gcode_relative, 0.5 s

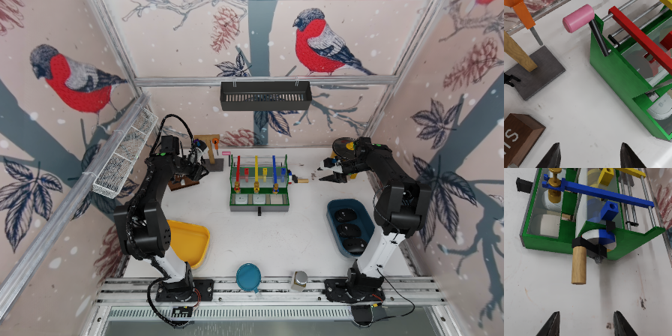R 396 -236 176, 21 75 -63, 95 0 32, 44. L 413 272 193, 51 -43 -75, -64 -77 1, 49. Camera -150 55 848, 66 1 -75, 0 -100 -1

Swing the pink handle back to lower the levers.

T1 G91 G1 X-0.4 Y0.2 Z0.0 A0.1 B-0.2 C-0.1 S44.2
T2 G91 G1 X0.0 Y0.0 Z0.0 A0.0 B0.0 C0.0 S50.4
